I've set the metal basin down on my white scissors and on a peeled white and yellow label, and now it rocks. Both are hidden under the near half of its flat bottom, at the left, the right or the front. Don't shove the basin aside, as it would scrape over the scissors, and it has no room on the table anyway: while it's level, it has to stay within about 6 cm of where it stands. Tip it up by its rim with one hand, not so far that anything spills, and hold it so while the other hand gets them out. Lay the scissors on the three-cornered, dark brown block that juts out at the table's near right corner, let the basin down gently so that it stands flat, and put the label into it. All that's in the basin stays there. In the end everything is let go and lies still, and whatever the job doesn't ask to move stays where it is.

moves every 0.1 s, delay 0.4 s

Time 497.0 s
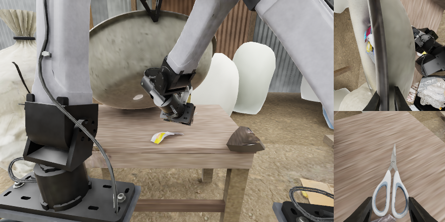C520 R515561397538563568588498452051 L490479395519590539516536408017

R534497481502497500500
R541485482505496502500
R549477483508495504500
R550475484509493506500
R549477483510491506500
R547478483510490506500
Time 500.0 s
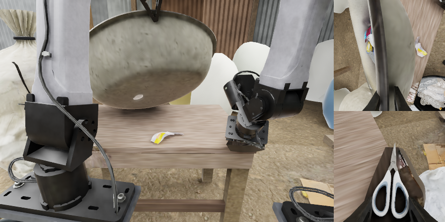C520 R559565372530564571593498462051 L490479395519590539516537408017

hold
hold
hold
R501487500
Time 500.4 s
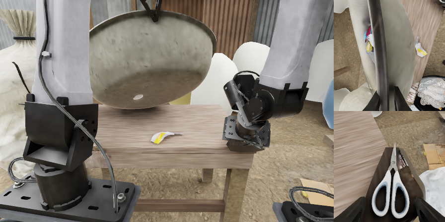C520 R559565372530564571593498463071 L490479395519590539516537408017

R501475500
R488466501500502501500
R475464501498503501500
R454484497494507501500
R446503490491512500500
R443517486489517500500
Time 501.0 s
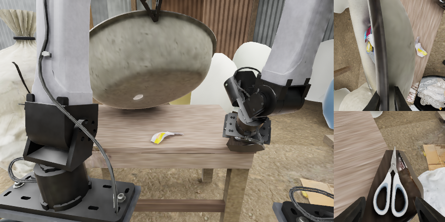C520 R558561373529563572593499463072 L490479395519590539516537408017

R448525484488520498500
R452524484489522497500
R453521485490522496500
R456519485491521496500
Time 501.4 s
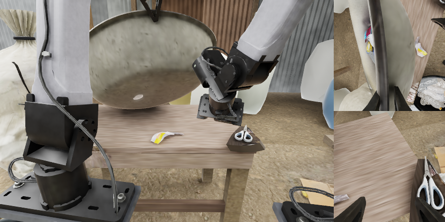C520 R535551378523564574594505466072 L490479395519590539516537408017

R460519484491520494500
R468518483491518493495
R473518483491517492495
R486515483491514491500
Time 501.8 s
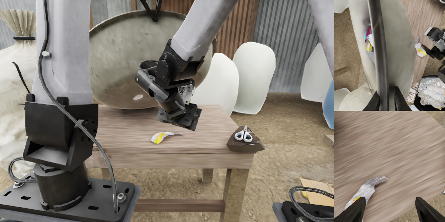C520 R507557379527571565589507455072 L490479395519590539516537408017

R494514483491512490500
R510511482492509489500
R519509483493507489500
R524508483493505489500
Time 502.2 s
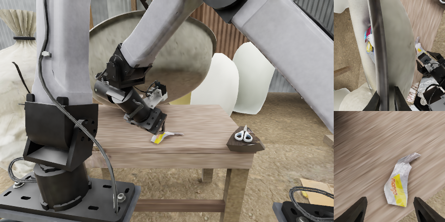C520 R486561379531575559582510444067 L490479395519590539516537408017

R521507487495504491500
R518507489495503492500
R517507490496502492500
R516507491496502492500
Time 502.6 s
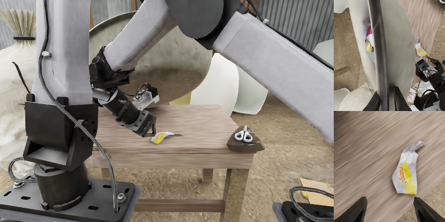C520 R481563378536576554579507439067 L490479395519590539516537408017

R513506493497501493500
R510503495498501495500
R506499498499500497500
R503497500
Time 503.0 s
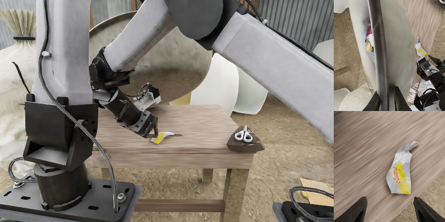C520 R483563376539576552578504437067 L490479395519590539516537408017

R502498501
R501498501
R500498502
R500498501
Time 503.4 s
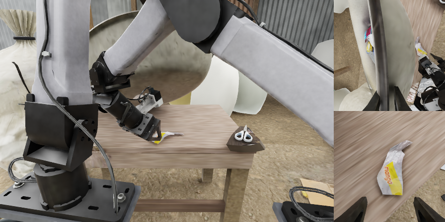C520 R486565374543576549577498436067 L490479395519590539516537408017

R500498501
R500498501
hold
R505501507
R509504513500500499500
R512510517
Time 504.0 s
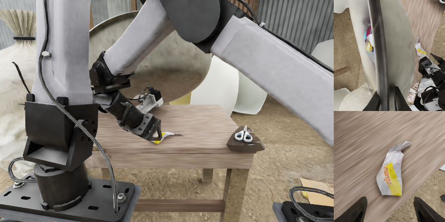C520 R486565374543575550577498436067 L490479395519590539516537408017

R515516522499500500500
R513521519
R508524514
R502521507
R499516503
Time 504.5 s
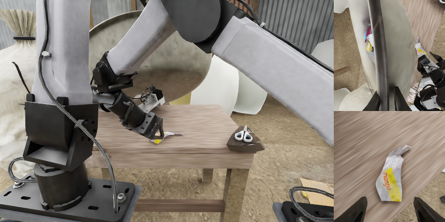C520 R488565377544575549577497436067 L490479395519590539516537408017

R498511502500498501495
R498509502500498501495
R498508502500499501494
R498507502500499501494
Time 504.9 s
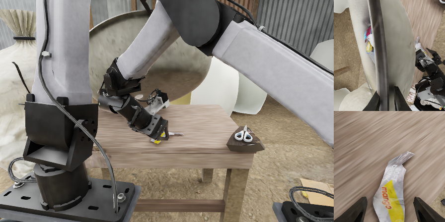C520 R492569381545575549576496436067 L490479395519590539516537408017

R499507502500499500494
R500506501500499500494
R501505500500500500494
R501503500500500500494
